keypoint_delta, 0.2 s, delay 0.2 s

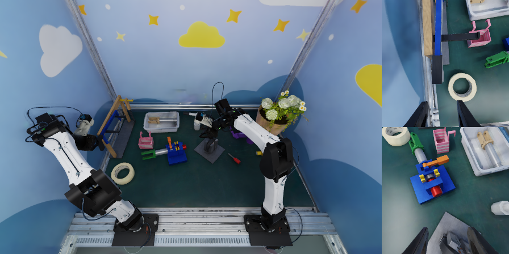R 63 677 543, -69 72 14, 19 -1 98, 47. L -444 597 413, 0 85 52, 100 3 -6, 38. Camera 870, 0 76 65, 100 0 0

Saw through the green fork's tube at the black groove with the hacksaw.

R500500500501500504499500495 L487505512508497500517501505
